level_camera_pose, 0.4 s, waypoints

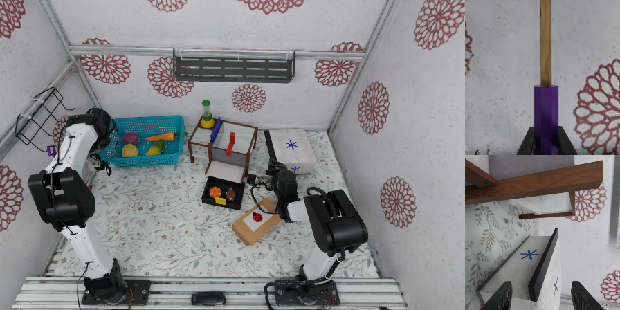R 166 766 578, -17 27 95, 9 -95 28, 54. L -571 626 499, -90 43 -11, 12 1 -99, 18. Camera 881, 1 77 64, 100 -2 0
R541692394483527595509405528054 L357656375410543489512501401018

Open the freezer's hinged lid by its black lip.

R547695394494528596516406529054 L357656375410542489512501401004
